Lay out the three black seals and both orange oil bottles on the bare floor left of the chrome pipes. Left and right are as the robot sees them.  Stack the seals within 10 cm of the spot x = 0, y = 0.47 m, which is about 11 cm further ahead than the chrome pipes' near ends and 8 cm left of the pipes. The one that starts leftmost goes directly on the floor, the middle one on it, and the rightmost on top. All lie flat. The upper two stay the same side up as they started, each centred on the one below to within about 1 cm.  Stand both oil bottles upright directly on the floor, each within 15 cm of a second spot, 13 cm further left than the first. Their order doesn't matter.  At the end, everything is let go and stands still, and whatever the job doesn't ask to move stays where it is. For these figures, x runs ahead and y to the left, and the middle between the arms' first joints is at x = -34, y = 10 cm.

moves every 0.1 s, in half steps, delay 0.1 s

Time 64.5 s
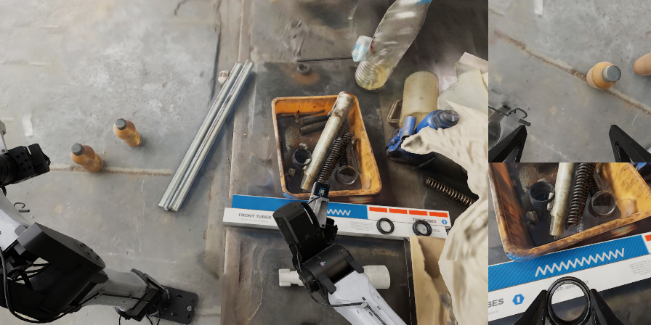C565 R538678295522575563596493474043 L375658316482589542592500540085

R323488544504452511490 L515472495
R319488543504450511490 L515472495
R315488544503446512490 L513474495
R311490542502444510490 L511480496
R310492540500442510490 L509482496
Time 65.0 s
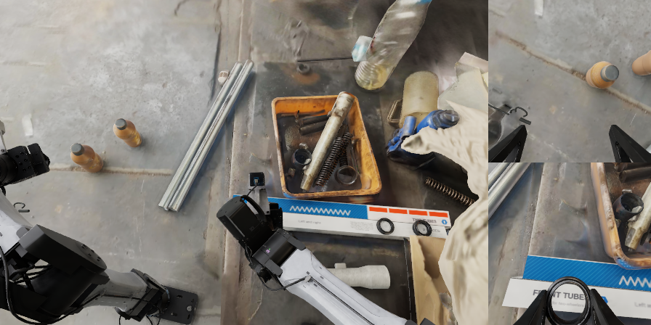C565 R506678301501575566600494506043 L376656316482589542592500540085

R307492537500440510490 L508484498
R307492533500440510490 L506486499
R306494531500438508490 L506488499
R306496529500438508490 L506488499
R307498527497436507490 L506488499
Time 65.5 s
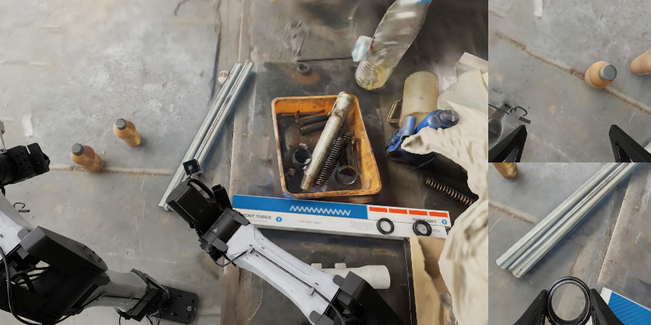C565 R471678309477575562592496540043 L376656315482589543592500540085

R313510525497438505490 L506490499
R323524523497440503490 L504490499
R344552525494444501490 L504492499
R360576526493448497490 L502496500
R385592529491456498490
